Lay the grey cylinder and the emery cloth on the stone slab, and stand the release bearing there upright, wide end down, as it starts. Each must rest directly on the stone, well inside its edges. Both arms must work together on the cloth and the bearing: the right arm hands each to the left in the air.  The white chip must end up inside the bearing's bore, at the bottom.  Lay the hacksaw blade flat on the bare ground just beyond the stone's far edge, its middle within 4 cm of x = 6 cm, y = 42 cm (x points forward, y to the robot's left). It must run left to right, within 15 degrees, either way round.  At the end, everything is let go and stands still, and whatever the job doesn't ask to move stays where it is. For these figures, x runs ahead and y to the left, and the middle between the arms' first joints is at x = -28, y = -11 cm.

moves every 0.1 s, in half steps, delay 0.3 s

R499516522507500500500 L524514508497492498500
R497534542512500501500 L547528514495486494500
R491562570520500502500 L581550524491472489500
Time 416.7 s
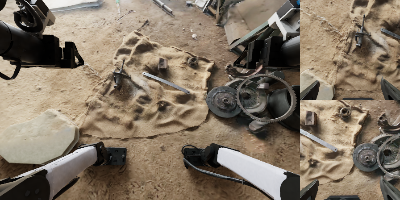C570 R575568303502590543600500495092 L435567306499590544600501499092

R485576585526500504500 L601564531486458485500
R481588595527500507500 L616576537483444483500
R477592597529502508500 L619586540480434480500
R477596600527502510500 L621588541480430480500
R478606598523502512500 L624586540482428480500
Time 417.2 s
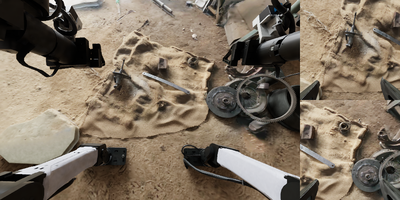C570 R576580321504580560600498496092 L454577311502593537600495508092

R480610596522500511500 L627584540482428480500
R477610597522500511500 L630578542485428479500
R477608597522500511500 L634570550488428479500
R478610595522500511500 L638564551489430477500
R483602579517500510500 L641566550488432476500
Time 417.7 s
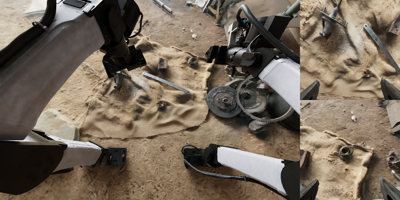C570 R573599346503561579600501496092 L481597318500598521589490544092

R483594564511500508500 L644570547486434475500
R484580550507500507500 L631566541486442478500
R486572544505500506500 L615564532487450481500
R487562535504500505500 L584558524488460486500
R489550532 L560558516487470491500
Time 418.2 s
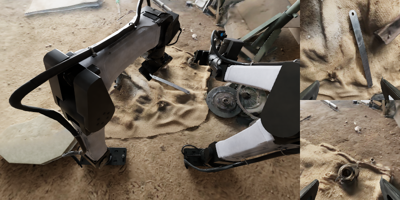C570 R571618364501547588600504497092 L509614327504599512565488575092

R491522526 L535558510487480498500
R495498521505500504500 L518558506489488502500
R496482519508500503500 L510538500492494501500
R496478519508500503500 L508516499
R497482518506500502500 L510502500
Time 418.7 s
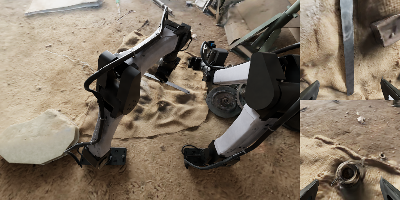C570 R570631366499549587600505498092 L520627331505600506550492586092

R495482516506500502500 L510500500
R495482516506500502500 L510500500
R495484516506500502500 L508502499
R495484516506500502500 L508502499
R495484516506500502500 L508502499
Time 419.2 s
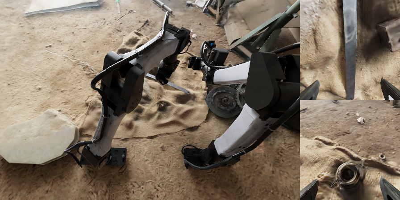C570 R570630367500548588600505498092 L520629331505600505549493587092

R495484516506500502500 L508502499
R495484516506500502500 L510502500
R496488512 L508502499
R495496506 L510502500
L508502499
L508504499
L508504499
L508504499
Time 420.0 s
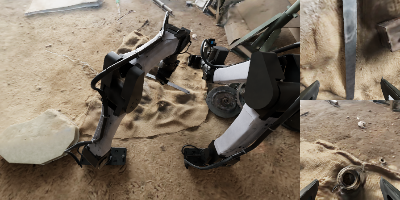C570 R569628368499546589600506498092 L520629331505600505549493587092

R501502506500500500494 L511508498496500499492
R500504507500500500494 L514514501496502499492
R500510510500500500485 L513526502493502500484
R499516512498500499488 L509536501490502500485
R499520514498500499484 L506540502489502502484
R500522517498500499485 L504540505489502502484
R501522516500502497484 L504538505490502500484
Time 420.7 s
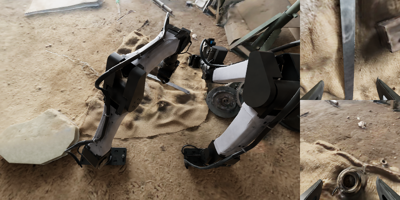C570 R569630370499546589600506498075 L521632332505600503549495587071

R501522513500502497490 L504536505491504499487
R500524510500502497494 L499536504493502500491
R501526508 L499534504493502500500
R502528504 L500536503493502503500
R502530501 L502536504493502503500
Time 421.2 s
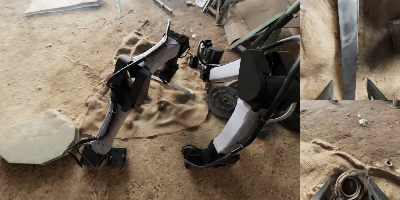C570 R569634374499546589600505498052 L522639332503600497550501587045

R502520501 L498526503
R503510500 L493516503
L493506503
L493504503
L494504501
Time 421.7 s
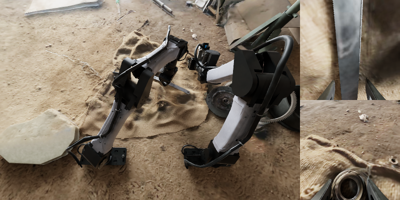C570 R569639374500547588600505498051 L522644332501600494550504586044

L496506499
L497506500
L497504500
L496504499
L497506500
L497506500
L496504499
L496504499
L496506499
L496506499
R500500500498498499492 L496504499498502499492
R500500500498498499492 L494506498497502500492
R500500500500500500484 L496504499497502500484
R500500500500500500484 L497502500498502499484
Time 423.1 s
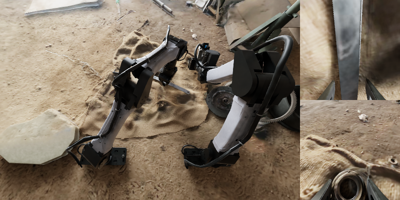C570 R569639374500547589600505497047 L521644332501600494550504586040

R501500498500500500484 L498502503498500499484
R500500500500500500492 L497502500498500499485
R501500498500500500492 L498502503498502499492
R500500500500500500492 L496502502498502499492
R500478497 L496480499501500496492
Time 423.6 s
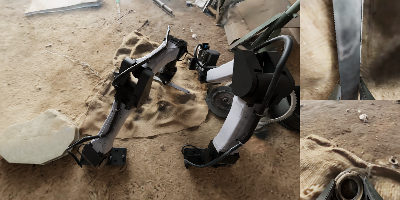C570 R569639374500547588600505498042 L521644332501600494550505586025

R501458496 L492456497505500494490
R501420491 L488418489510500490490
R501386491 L488382489515500486490
R489354487511494498490 L474358488519496484490
R479338485517488500490 L457356484518492486490
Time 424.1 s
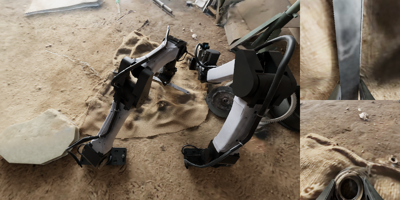C570 R569639373500551586600505497042 L519643330500600493550506586025

R443360459517468500490 L411384466509480494490
R409392432516448502490 L376412452500468503490
R373434403510428503490 L350436448495464506490
R353460389506414502490 L341444454495464506490
R347466384508408503490 L331456464498470506490
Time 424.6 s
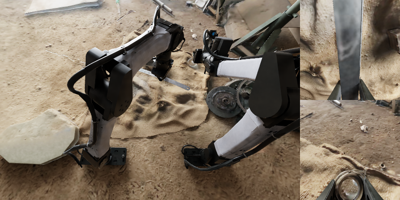C570 R564616367492548588600504506042 L507621323505600499544498590025

R346460381512404504490 L328464475501476506490
R349456381514402505490 L326476485502484504490
R350454377514400505490 L327484493502492504490
R352456373515400506490 L328488496503498502490
R355454373517402510490 L329490495503502502490
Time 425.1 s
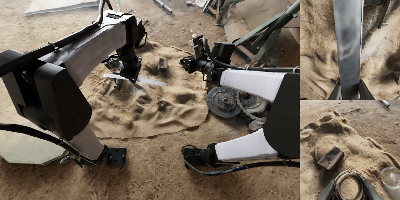C570 R539613347449549571583506555042 L472613317502600497519503598025

R358446375519402511490 L329488495503504502490
R360438376521402512490 L329488497503504502490
R364428387525408516490 L331488498503504502490
R370432393526412519490 L331488508505506504490
R391450411519428518490 L331502508503506502490
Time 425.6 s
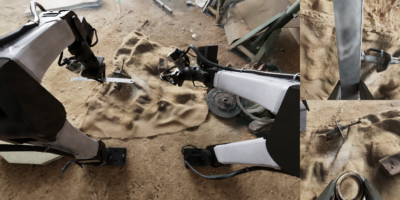C570 R511613322418551527538511592042 L435613316503600496508504600025

R410466430514440518490 L332514507502506501490
R426480449510456517490 L337534508502504501490
R433488459507464515490 L341552511504504501490
R439492468502470514490 L363572512506504499490
R443492473501474513490 L377586517509504501490
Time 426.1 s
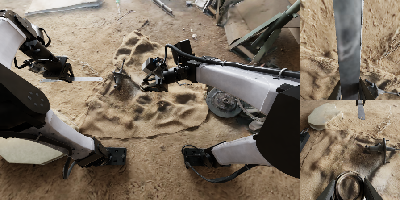C570 R490607306412547493494504600042 L398615317502600499501501600025

R462488480499482512490 L415588515507506500490
R479482485499488512490 L442584515507506500490
R490476490499492512490 L471576513506506499490
R490474493499492512490 L493578507502506497490
R490476493499492512490 L505572496499504494490
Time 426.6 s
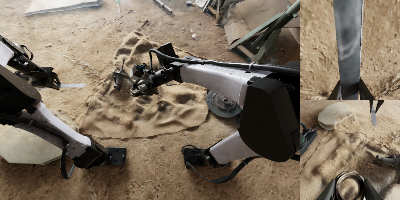C570 R482610302413547483482502598042 L374633318501600501499499600025

R491476491499492512490 L507564493497502493490
R492480487496492512490 L505550494499502494490
R492480487496492512490 L504546495
R492480487495492511490 L505536494
R492480487496492512490 L505526494
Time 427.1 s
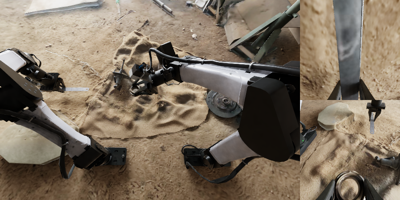C570 R481610303413546484482501598042 L373645320501600503500497600025

R493480490496492512490 L502518494
R493480490496492512490 L501514496
R493480490497492510490 L501514496
R493480490497494510490 L501514496
R493478490497494510490 L501514496
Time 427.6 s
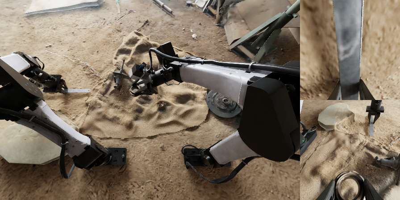C570 R481610303413546483482501598042 L373647319501600503501497600025

R494480488496494509490 L502512497
R494480488496494509490 L501508498
R494480488496494509490 L502504501
R494480488496494509490 L503504500
R494480488496494509490 L503504500
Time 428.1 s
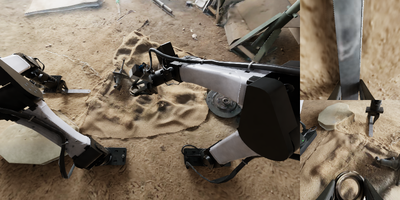C570 R481610303413546483482501598042 L373649319502600503501497600025

R494480488496494509490 L503504500
R494482488496494509490 L503504500
R494484491497494508490 L502504501
R496488495498496506490 L503504500
R497490498 L503504500
R498494499 L503504500
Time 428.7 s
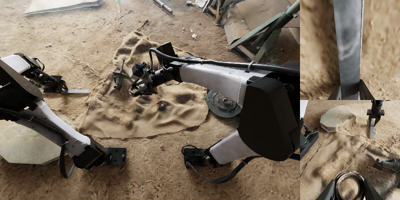C570 R481608302412543481480502598042 L373649319502600503501497600025

R498496499 L503504500
R498496499 L503504500
R498496499 L503504500
L503504500
L502504501
L503504500
L503504500498500499526
L503504500498500499526
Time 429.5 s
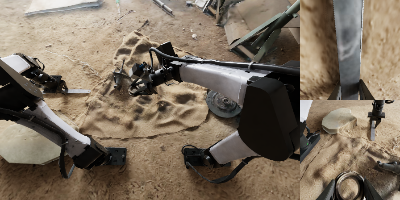C570 R481608302411542480479502598042 L373649319502600503501497600025

L504506495496500499516
L501508488493500500500
L502508487493500500500
L502508487493500500500
L500486490493500500500
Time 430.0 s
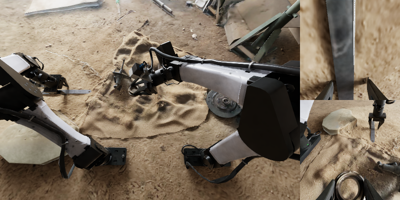C570 R480607302411541480479502598042 L373648321503600506501494600049

L499466492493500500500
L497420500495504504500
L487378515505508511500
L505364516517530525500
L531358508527550537500
L558364498533566543500
L571382494532576545500
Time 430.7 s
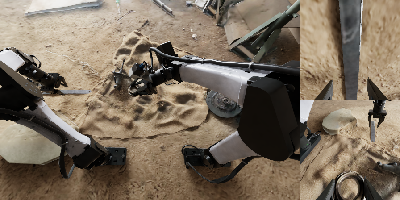C570 R480607302411541480478502598042 L375640318506600502505498600050

L573408484526578543500
L574422480522578541500
L575424482524578542500
L574420487528580543500
L578422487531582539500
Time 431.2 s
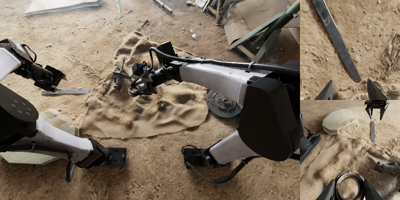C570 R480607302411541480478502598042 L388623317488596525549484585050

L584428487531582535500
L591436487532584531500
L595440488533586526500
L600446488535588523507
L601450489538590520507
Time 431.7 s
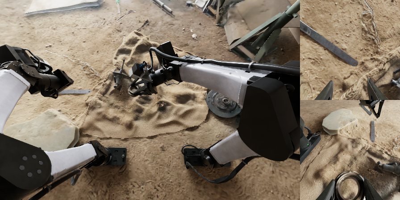C570 R480607302411541480478502598042 L403612313486586549586486549050

L602456485538592513507
L603460483539594508500
L604468479538592503506
L605474477540594499505
L602474478542594496507
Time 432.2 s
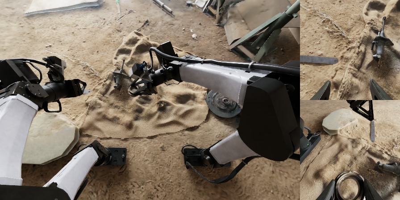C570 R480607302411541480478502598042 L421608310511575565599489495060

L598478477543594492505
L594480479544592490508
L586474483550588492506
L582468493555584495507
L580468499558582495500
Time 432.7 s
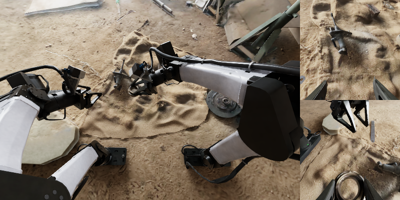C570 R480607302411541480478502598042 L442611303556563554579481442071

L574474507552570496500
L568482512548560495500
L560484519538546495500
L555488523529536494500
L534484522522520496500
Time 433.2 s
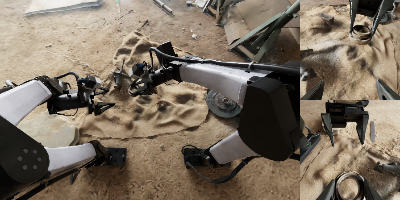C570 R480607302411541480478502598042 L460612298583548529539489409078

L515478521518508496500
L504474518514502498500
L503476517513502499500
L503476517511502498500
L503476517511502498500
